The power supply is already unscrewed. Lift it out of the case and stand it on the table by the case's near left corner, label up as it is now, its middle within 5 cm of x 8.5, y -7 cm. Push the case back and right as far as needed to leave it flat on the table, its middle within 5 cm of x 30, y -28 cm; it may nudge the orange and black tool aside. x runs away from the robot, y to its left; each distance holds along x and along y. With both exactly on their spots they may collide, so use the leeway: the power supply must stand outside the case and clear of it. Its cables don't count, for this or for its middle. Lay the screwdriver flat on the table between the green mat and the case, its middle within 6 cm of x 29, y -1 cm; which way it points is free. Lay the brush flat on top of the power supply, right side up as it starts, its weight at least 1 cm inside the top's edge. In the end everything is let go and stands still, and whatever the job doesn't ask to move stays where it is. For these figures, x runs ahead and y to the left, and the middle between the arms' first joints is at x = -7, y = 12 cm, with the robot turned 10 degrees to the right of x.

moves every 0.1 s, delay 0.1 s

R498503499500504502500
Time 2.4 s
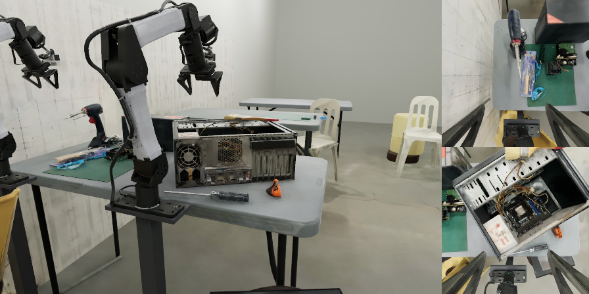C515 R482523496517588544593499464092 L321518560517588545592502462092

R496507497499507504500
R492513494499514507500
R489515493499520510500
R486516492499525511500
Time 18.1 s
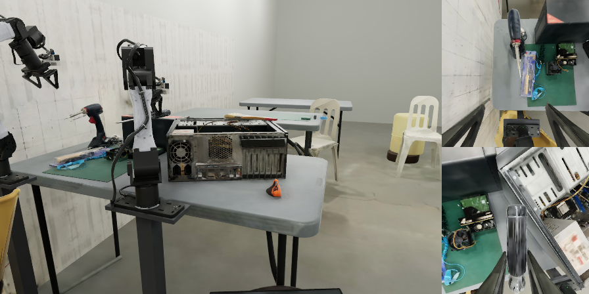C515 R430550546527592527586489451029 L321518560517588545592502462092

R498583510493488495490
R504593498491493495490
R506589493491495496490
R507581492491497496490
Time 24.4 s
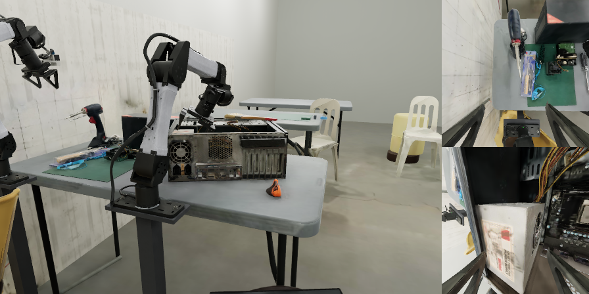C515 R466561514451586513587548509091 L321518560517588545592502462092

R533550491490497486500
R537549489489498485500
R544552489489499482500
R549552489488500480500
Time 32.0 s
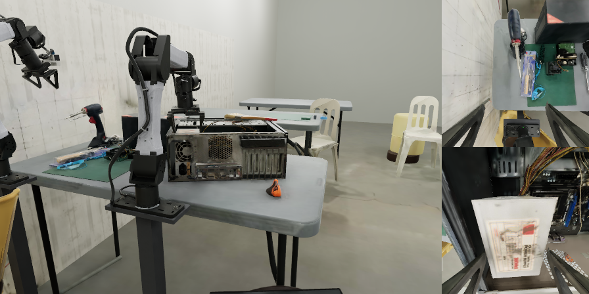C515 R464560515505600508600494508091 L321518560517588545592502462092

R499504500
R499504500
R499504499
R499504499
R499503499
R499503499
R499503499
R499503500
R499503499
R499503499
R499503499
R499503499
R499503499
R499503499
R499503499
R499503499
R499503499
R500504500502500502500
R501506501504499503500
R501507501506499504500
R502505501507498504500
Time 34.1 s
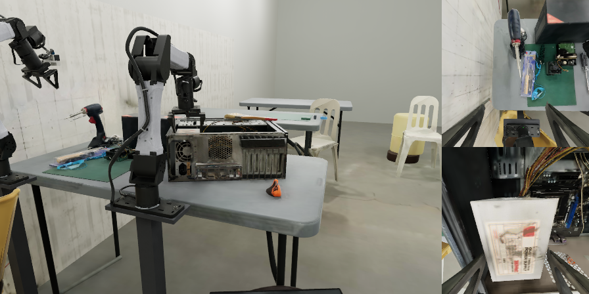C515 R465561515503599510600496508091 L321518560517588545592502462092

R502507500508499504500
R503509499509499504500
R506515495511500504500
R507520492512501504500
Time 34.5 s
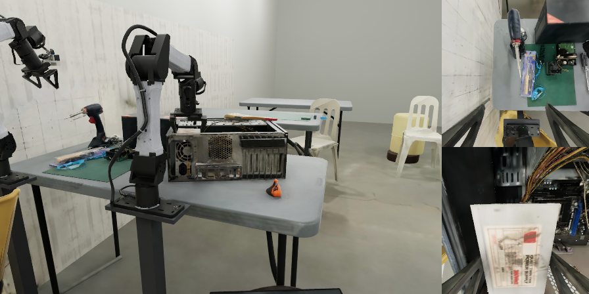C515 R465563516497598521600501508091 L321518560517588545592502462092

R506521489510501503500
R506522487507500502500
R503512492505499501500
R500503496503498500500
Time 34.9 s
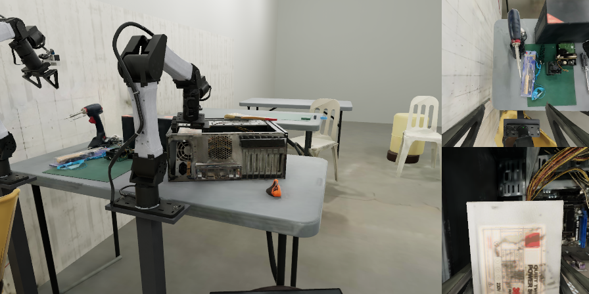C515 R466567517491592538599507507091 L321518560517588545592502462092

R500501496
R502501495
R502501495
R502501495
R502501495
R502501495
R502501495
R502501495
R502501495499499497494
R502501495500499497494
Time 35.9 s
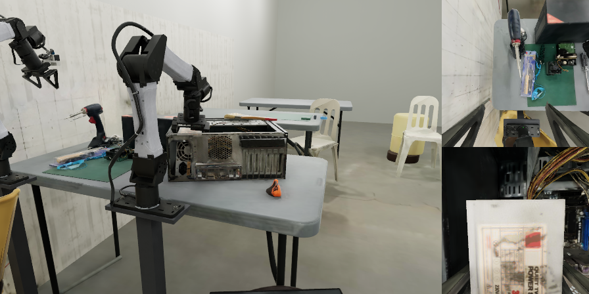C515 R466568517489591540599508508090 L321518560517588545592502462092

R503500496500500497500
R503501495499500497500
R503500495499500497500
R503500496499500497460
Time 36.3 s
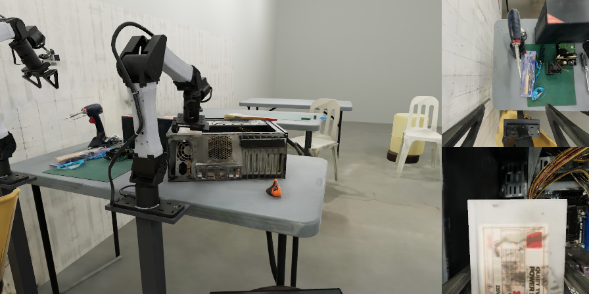C515 R466568517489591540599509508089 L321518560517588545592502462092

R503500496499500497490
R503500496499500497490
R502500496
R502500496
R505494502503500496490
R508488508506500495490
R511481513509501493490
R514475519512501492490
R516468525515501491490
R519462531518502489490
R520451537520502488490
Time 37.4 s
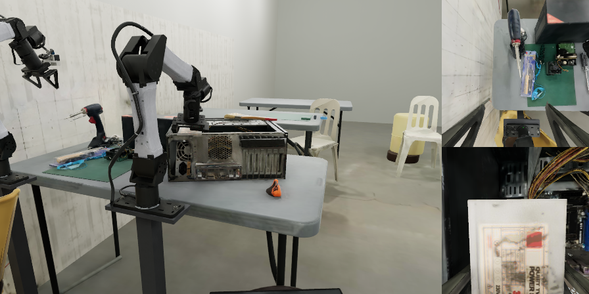C515 R466568517489590541599509508089 L321518560517588545592502462092

R522441540520502487490
R525422534518502485490
R528401532519503483490
R527386527518502485490
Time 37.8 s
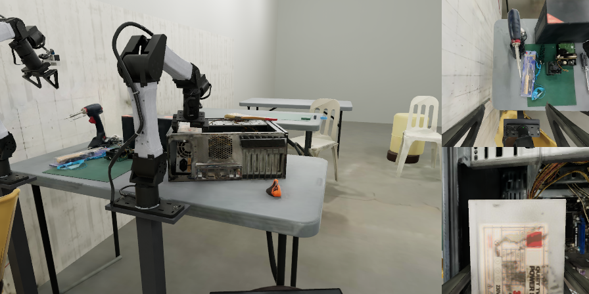C515 R466563520491590543599505509089 L321518560517588545592502462092

R523382521516502489490
R513388515513500496490
R508395513512499500490
R506410513513499501490
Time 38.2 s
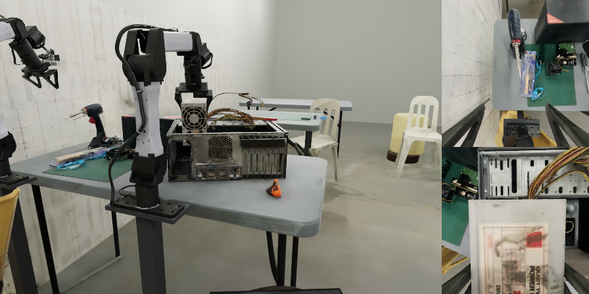C515 R471537521497591541600499508089 L321518560517588545592502462092

R503422514515498501490
R501442513516498500490
R500458511515498500490
R500466509514499499490
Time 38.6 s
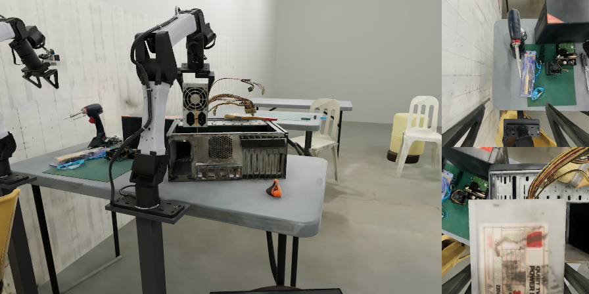C515 R472523522495591541600501508089 L321518560517588545592502462092

R499468507514499499490
R499467507514500499490
R499467506514500499490
R499468506514500499490
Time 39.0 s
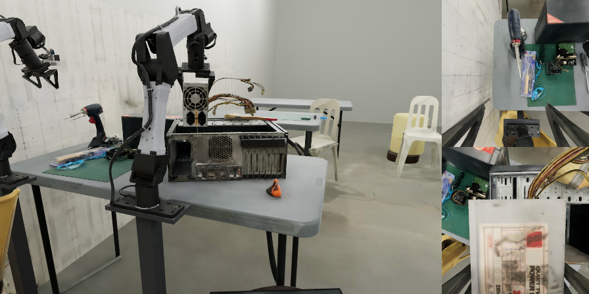C515 R472522523495591542600502509089 L321518560517588545592502462092

R499475504511500499490
R498481501507500499490
R498486498505500499490
R498490497503500499490
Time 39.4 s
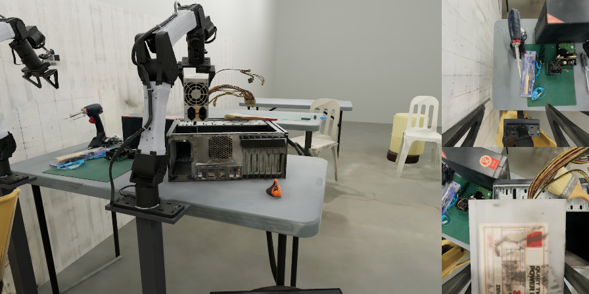C515 R472517525495587549600501509089 L321518560517588545592502462092

R499495497
R500498499
hold
hold
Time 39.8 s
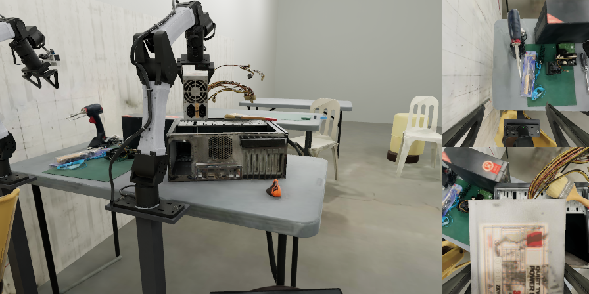C515 R472515525495586551600500510089 L321518560517588545592502462092

hold
R488501497500501500490
R476501496500503500490
R456502491499505500490
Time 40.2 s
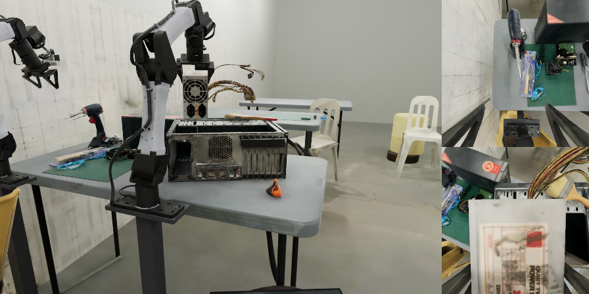C515 R471514524496585552600499509089 L321518560517588545592502462092

R440506489498507501490
R434510489496509502490
R438513490496513501490
R445517489495516499490
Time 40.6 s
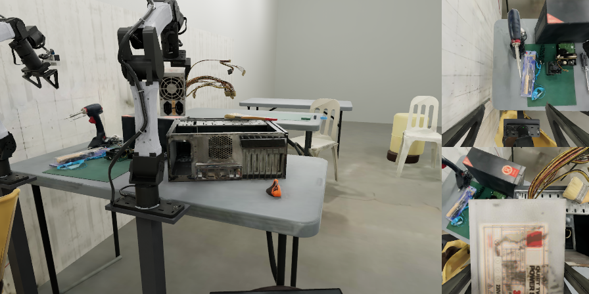C515 R448511520494584554599501511089 L321518560517588545592502462092

R451520489495518497490
R469531481495518496490
R487542473495519495490
R506552463494518494490
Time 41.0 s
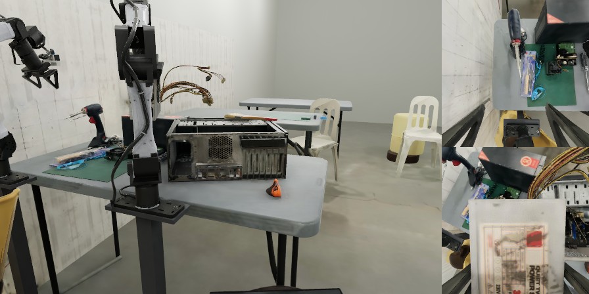C515 R427516514492586551600505506089 L321518560517588545592502462092

R516556460494517493490
R517559459495514492490
R515561459495512492490
R514563462494510492490
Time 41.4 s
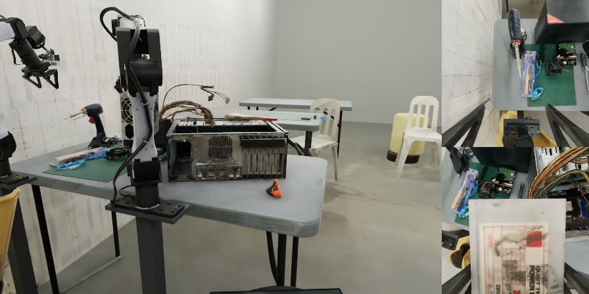C515 R427531498497588547600506496089 L321518560517588545592502462092

R514564466494510492490
R514562477496509491490
R515560486497508491490
R515553494498507490490
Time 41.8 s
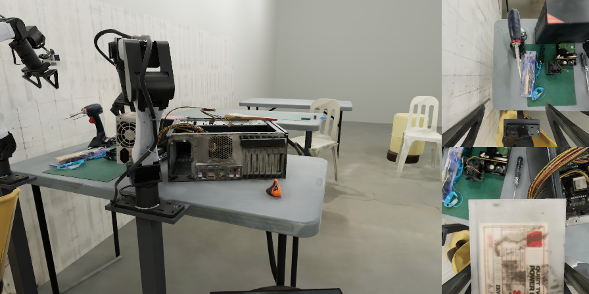C515 R427548485497590543599508492089 L321518560517588545592502462092

R516548497498506489490
R515534500498505489490
R515523501499504489490
R514515502500504489490
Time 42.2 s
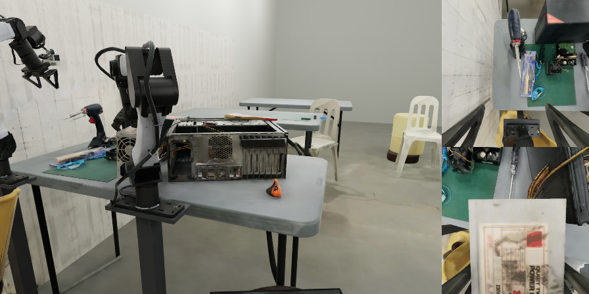C515 R427558484497591542599508489089 L321518560517588545592502462092

R514514503500503489490
R514515502499503489490
R514515502499503489490
R513512502499503490490
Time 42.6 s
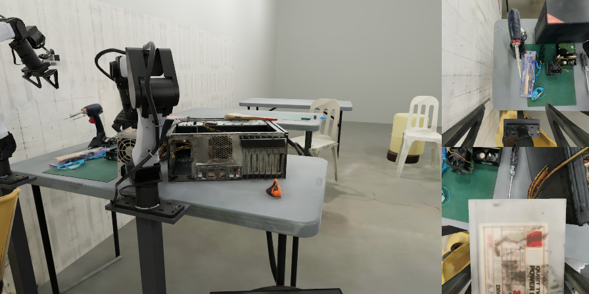C515 R428560484499591542599507489089 L321518560517588545592502462092

R511507503500503492490
R508503504501502494490
R506501503501502496490
R504501501
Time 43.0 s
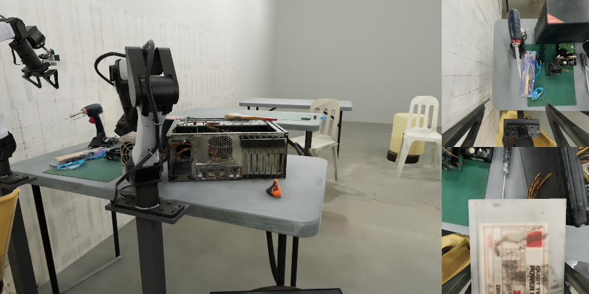C515 R430562484505591542599500487089 L321518560517588545592502462092

R502501500
hold
hold
hold
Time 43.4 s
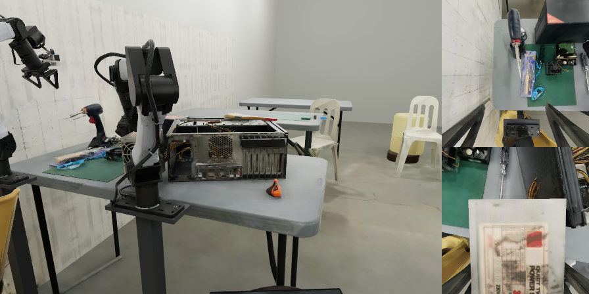C515 R431562484507591542599499486089 L321518560517588545592502462092

R500506500
R500511500
R500516500
R500516500
R500515500
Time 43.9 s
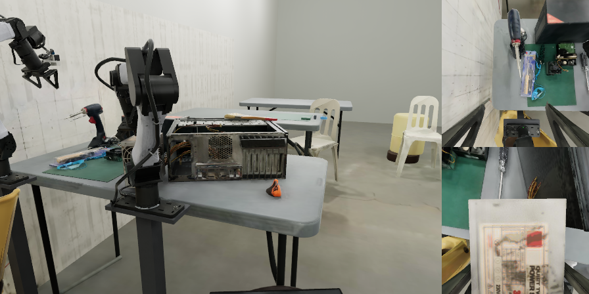C515 R431566485507591542599498486089 L321518560517588545592502462092

R500514500
R500509500
R501504500
R501502499500499500514
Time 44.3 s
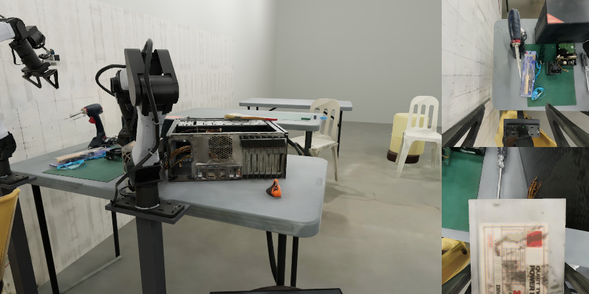C515 R431570485507591542599498486089 L321518560517588545592502462092

R501502499
R501502499
R500505495496499500500
R500507494496499500500
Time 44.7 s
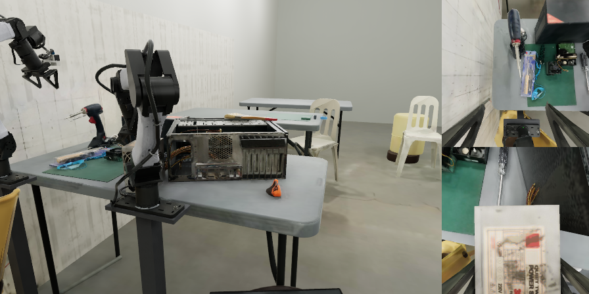C515 R431569486508589545599499485091 L321518560517588545592502462092

R499506494496499500500
R497496496496499500500
R496486498496499500500
R494467503
R494454506
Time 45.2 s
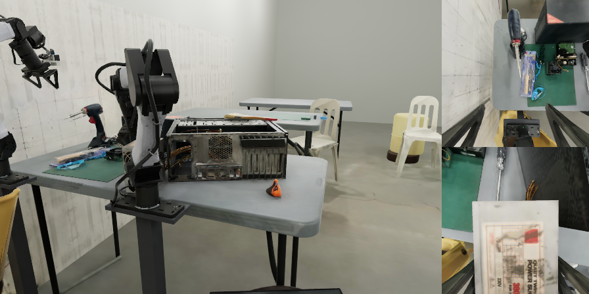C515 R431568485509591541599497486091 L321518560517588545592502462092

R496444508503500503500
R498439508504500503500
R512448516504499503500
R525459525503499503500
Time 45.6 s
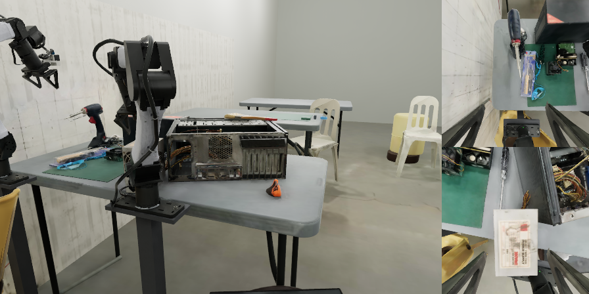C515 R432551486509591541599497485091 L321518560517588545592502462092

R538472531501496500500
R542478535500491499500
R547484540500484495460
R550487545502478492460
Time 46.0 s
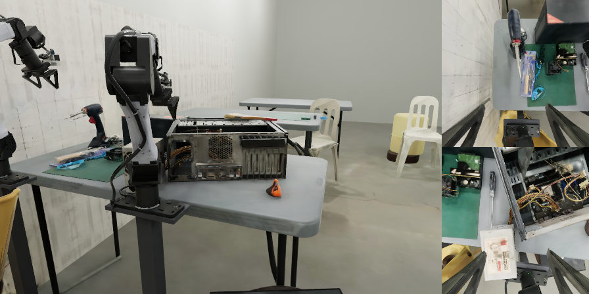C515 R448543496512591540598496479081 L321518560517588545592502462092

R552492545503472487470
R552492544504468483488
R553494543503467481494
R554495543502467480500
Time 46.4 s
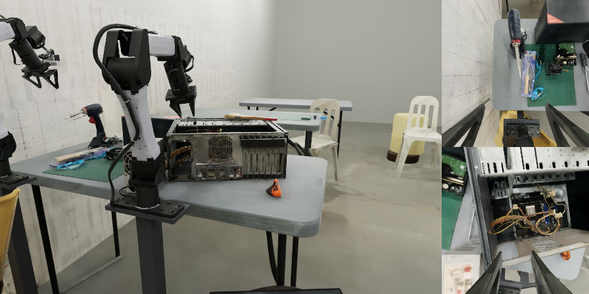C515 R468544509517588543598483496041 L321518560517588545592502462092

R555495543503467480500
R555495544503467479500
R556495544503468479500
R555495545503468479500
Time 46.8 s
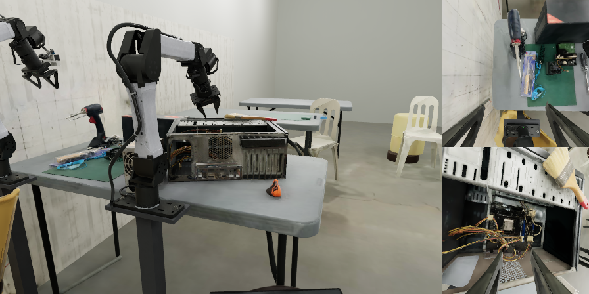C515 R490545522523584550590463522041 L321518560517588545592502462092

R556495545503469479500
R556495546503469479500
R556494546503469479500
R556495546504469479500
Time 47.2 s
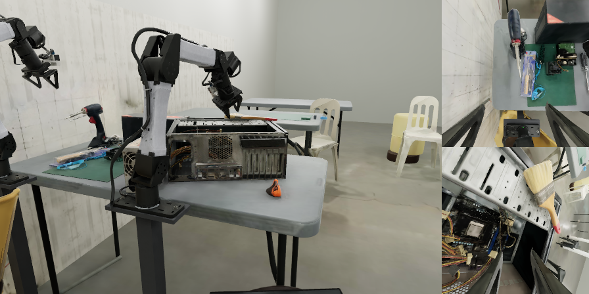C515 R511547535526578557572445543041 L321518560517588545592502462092

R554495545504471480500
R551495543504472481500
R539494535504476484500
R528495527504480488500
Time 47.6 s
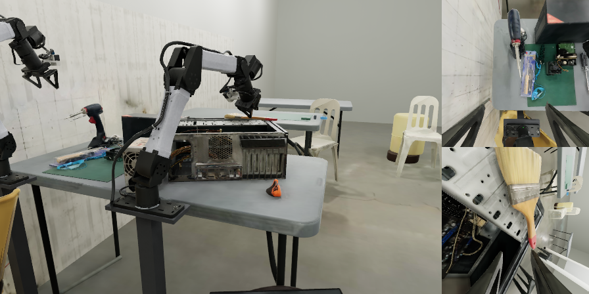C515 R532548548526572564547432557041 L321518560517588545592502462092

R513494517503486493500
R504494510503490496500
R499494506502494499500
R499495505503496500500
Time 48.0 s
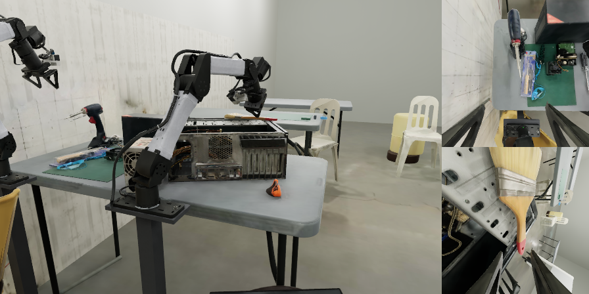C515 R538548552524570568534429562041 L321518560517588545592502462092

R499495505503497501500
R499497504503497501500
R500497504502498501500
R501498503
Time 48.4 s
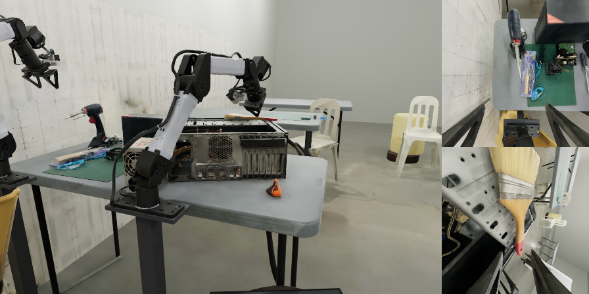C515 R537548553522569569532428561041 L321518560517588545592502462092

R501499502
hold
R500502499
hold
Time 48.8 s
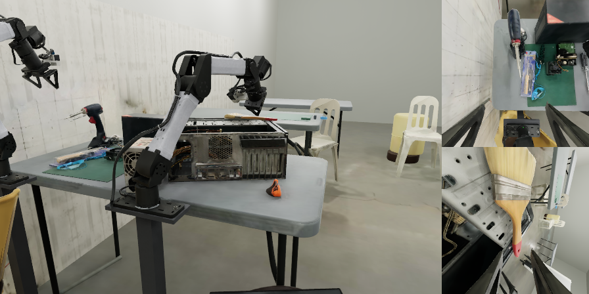C515 R537547554522568570532427561041 L321518560517588545592502462092

hold
hold
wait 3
R502505506
R504511512
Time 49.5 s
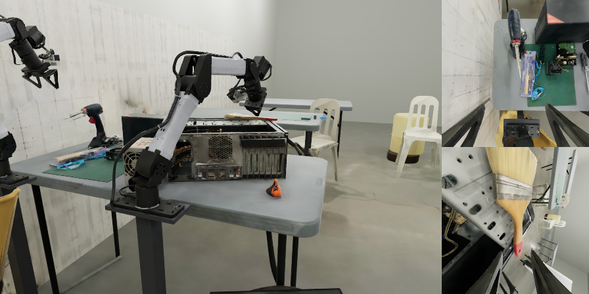C515 R537547554521568570532427561041 L321518560517588545592502462092

R505519519498500501500
R505524524
R505522523
R501519522
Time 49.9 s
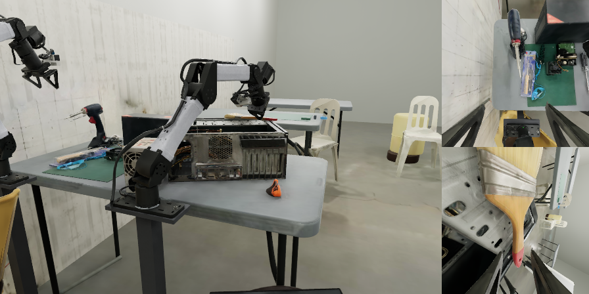C515 R541553559521569569532428562041 L321518560517588545592502462092

R499514520
R499512518
R498511512498501500487
R496511507497501501487
